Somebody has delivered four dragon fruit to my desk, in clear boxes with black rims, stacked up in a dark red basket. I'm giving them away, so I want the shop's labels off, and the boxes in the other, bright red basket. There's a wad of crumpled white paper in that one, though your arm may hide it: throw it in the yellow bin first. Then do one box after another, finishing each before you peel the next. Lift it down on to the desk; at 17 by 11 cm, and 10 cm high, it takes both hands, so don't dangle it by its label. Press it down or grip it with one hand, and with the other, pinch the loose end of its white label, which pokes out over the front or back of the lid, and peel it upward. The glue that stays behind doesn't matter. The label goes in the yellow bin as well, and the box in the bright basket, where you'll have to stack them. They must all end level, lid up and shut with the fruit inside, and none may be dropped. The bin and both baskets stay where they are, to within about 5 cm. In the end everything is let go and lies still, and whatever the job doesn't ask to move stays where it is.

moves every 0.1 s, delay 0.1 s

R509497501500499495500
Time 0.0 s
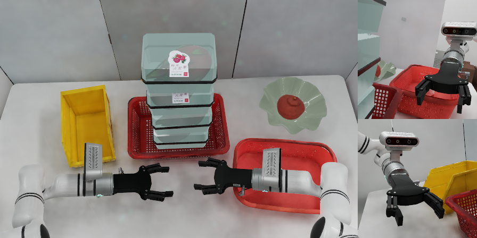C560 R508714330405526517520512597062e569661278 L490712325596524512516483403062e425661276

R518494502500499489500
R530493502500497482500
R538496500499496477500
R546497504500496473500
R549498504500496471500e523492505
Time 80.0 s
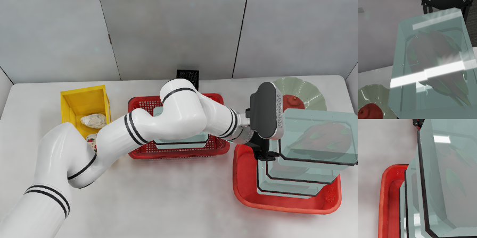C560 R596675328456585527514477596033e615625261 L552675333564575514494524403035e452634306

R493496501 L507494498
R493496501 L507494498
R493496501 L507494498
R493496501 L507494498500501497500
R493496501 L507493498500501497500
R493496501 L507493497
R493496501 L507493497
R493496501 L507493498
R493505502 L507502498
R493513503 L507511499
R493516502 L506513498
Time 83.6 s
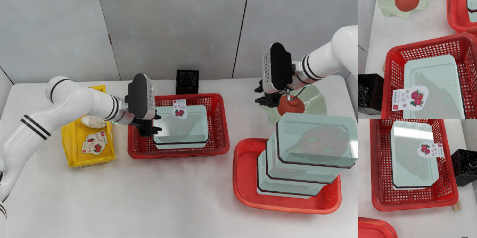C560 R548683373468591528503472596021e589624302 L482703363546584528505529404022e412637297

R457551503 L481518513500497502500
R458552500500498499500 L485519512500498502500
R464548497 L489518511500498502500
R467543496 L493517510
R477532497500500499500e477516496 L497513507
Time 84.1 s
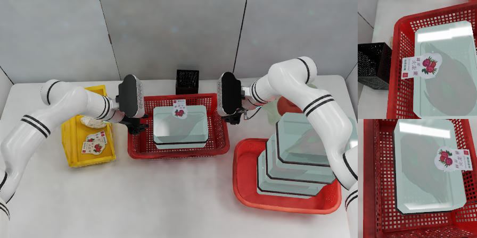C560 R527711375470591528501471596021e574635304 L472713371541586531508530405017e414638297

R484521497e482511497 L499509504500499501500
R490509500 L501503502
R496503501
R499499502
R499498501
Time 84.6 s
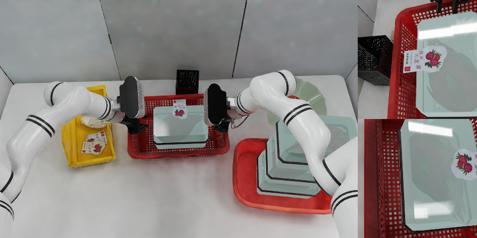C560 R522719374472592527501472596021e567639303 L471716372539586531509530405017e416639298

R500498501
R500499501
hold
R498512504 L502512503
R496524507 L504524507
R493528502 L505529503
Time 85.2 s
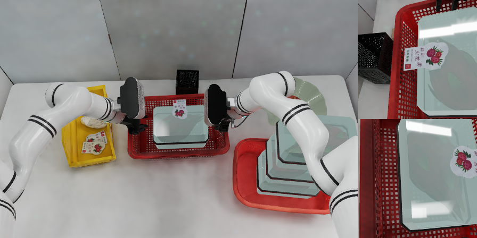C560 R522722375472592528501471596021e566640304 L471719374539587532508531405017e418640298

R492526499 L506527499
R494524495 L507524496
R494520493 L509520494
R492512494 L509512495
R494507495 L506508495
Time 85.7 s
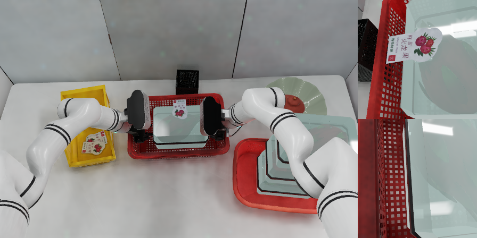C560 R520733374471592528501471596021e559641303 L473731373539586531509531405017e424644298

R494499497 L506499498
R494495498 L506494499
R494488498 L506487500
R492482499 L508481501
R493469500 L508467501
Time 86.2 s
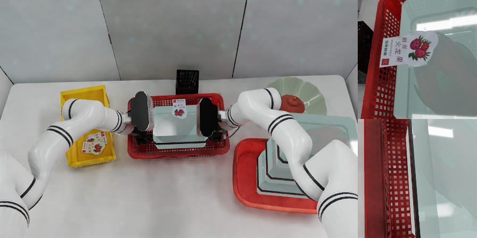C560 R518732373473592527501472596020e560642303 L475730371538587531509530405017e423643298

R493458500 L507457501
R493453501 L507451502
R493453500 L507450502
R492456487501498503500 L506454489502502496500
R491459473501498503500 L505458475502502494500
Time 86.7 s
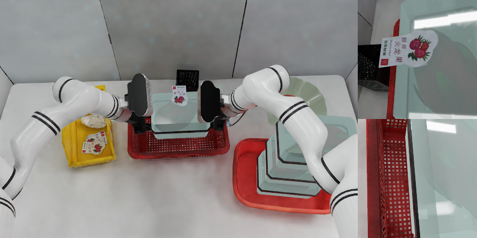C560 R519714373473592527501472596020e567639304 L475713371537588531509530405017e417638300

R491474454500498504500 L504472455501502492500e470513468
R491485444500497504500 L504482445501503490500e470521455
R490494439499495505500 L503494437501502487500
R490495441500494506500 L503496438501501485500
R490501446499491508500 L504501439502499481500
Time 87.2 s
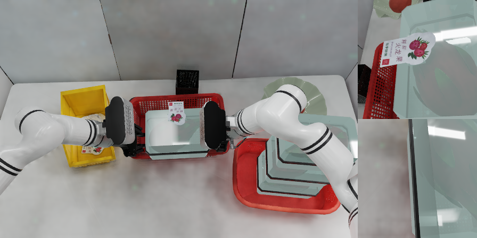C560 R517702349469591527499471596020e579645294 L473701346550581532509531405017e401644278

R489506451499489509500 L505505442503498478500
R488510459498490509500 L504510449503496478500
R488511465498491508500e508515470 L504512458502495480500
R488520471499492507500e503516469 L504521465501496483500
R487529473499494506500 L503529470501497486500
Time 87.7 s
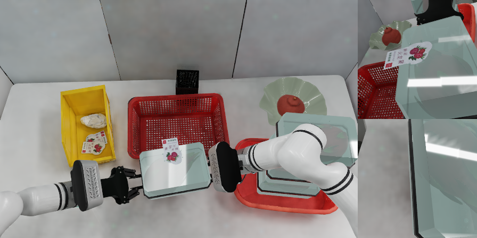C560 R514708329456588520485471595020e586653278 L472707321571560537520533408017e399652241

R489540478498497505500 L504538478499497491500
R489546484499499503500 L504544484498498495500
R491538489 L505535491499499497500e522515503
R491526494 L505523496500500497500e517512506
R492516498 L506514501501500497500
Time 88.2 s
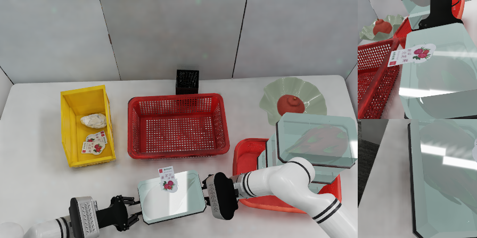C560 R512727321453587517482471594020e585659266 L470727312575554538525531408017e409657232

R493513498 L505511502
R493511499 L505509502
R493511498 L504509501
R499508499 L498507500
R506505501 L491504499
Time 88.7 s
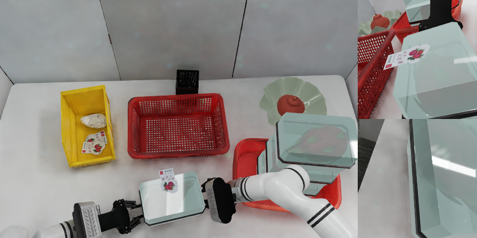C560 R512736321452586518482471594020e583661264 L470735312576553539526531408017e413660236

R511499502 L486499497
R514495502 L484496496
R511485499499501501500 L487491499504503501500
R511478499498501502500 L489488503508506502500
R512469499497502503500 L490483509514510503500
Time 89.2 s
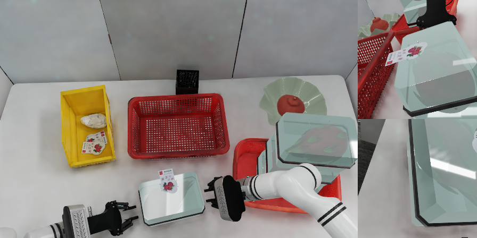C560 R516732321450585517484471594020e587659263 L465734311577551538522534409017e411659238

R514465499496503502500 L491480513519513504500
R510466499496503503500 L493478516522515504505
R506470499496503503500 L495479516523516504505
R500476499495504503500 L497479517523517504505
R496479500496504504500 L498479517523517504500
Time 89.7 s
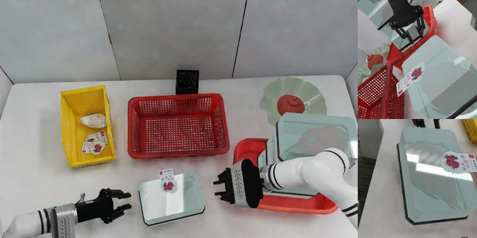C560 R521717321447583515491477597020e593654265 L462725316583543535500563423020e407659245

R490483499496503504500 L500479518523517504500
R487487499496503504500 L502480518523516504500
R479491499496503504500 L506480519524516504500
R474495498495504504500 L508481518523517504500
R468500497496503504500 L511481517521515504500
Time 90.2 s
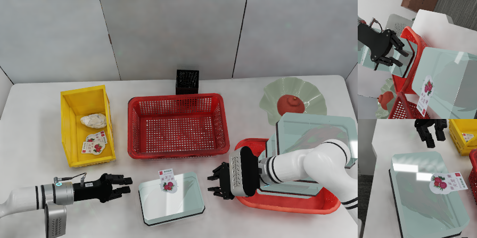C560 R514709322441580513501485599020e592654268 L464715324590536524474590464022e405656263

R466504497497502503500e476514504 L513482516519513504500
R470503498498502503500e477512503 L512488510514510503500
R475503498498501502500 L510491508509507502500
R487502499 L505496504504503501500
R494500500 L501498501
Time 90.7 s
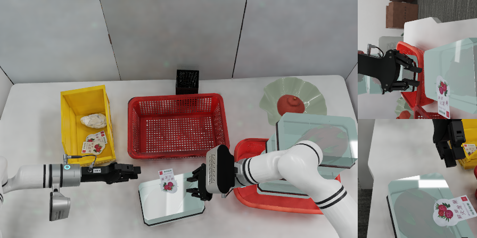C560 R502711321439578511505490599020e583659270 L470709330592535516466594493022e407654273

hold
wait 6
R500503499 L509503502500500500507
R500506499 L519506504500500500507
R501508500 L528510505500500499507
R502508500 L531511506
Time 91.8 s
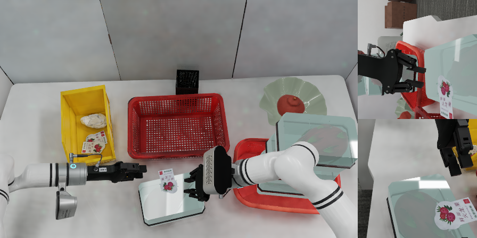C560 R501712321438578511505490599020e582659270 L473710331592535517466594494028e408655273

R502507499 L530511505
R502507499 L527510504
R502505500 L522510503
R502504499 L518508503
R502504499 L511504502499500500470
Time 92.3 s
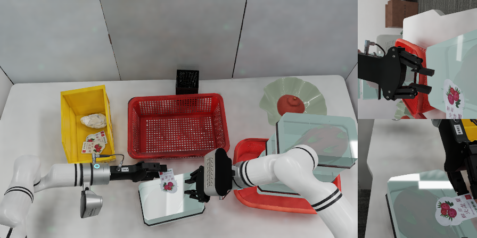C560 R501715321438578511505489599020e582660269 L486716333592534517466594495031e415658276

R502504499 L505501500499500500470
R503504499 L501499499500500500481
R503504499e505497502
R503504499e505497502 L499502499
R504504499 L499502499
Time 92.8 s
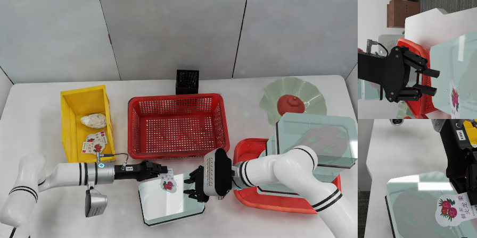C560 R500715321437577512505489599020e583659269 L488715333593533517467594495001e416658275

R505504498 L500499499503500502500
R505504498 L500496499507500503500
R504503499 L499493498509500503500
R504503499 L499493498509499503500
R504503499 L499490498510499503500
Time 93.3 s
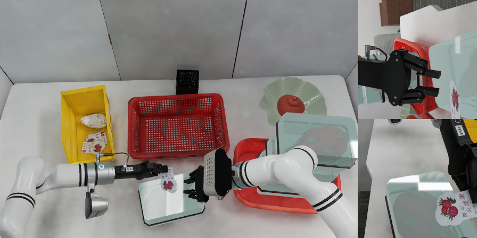C560 R500715321437577512505489599020e583659269 L489712333592535520464593505000e415660269

R504503499 L499488498510500503500
R503499499 L500476497510500503500
R503495499 L499467498511499503500
R501491500 L499472498507499502500
R497486501 L498482499
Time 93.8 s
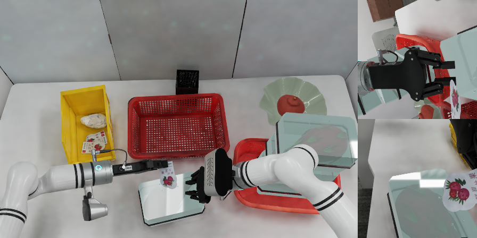C560 R502715321439578511505490599020e583659270 L489700333590534527460589522000e412661259

R496488502 L499491499
R497494501
R498497501
R497497501
R497497501
R497497501
R498497500
R499498501
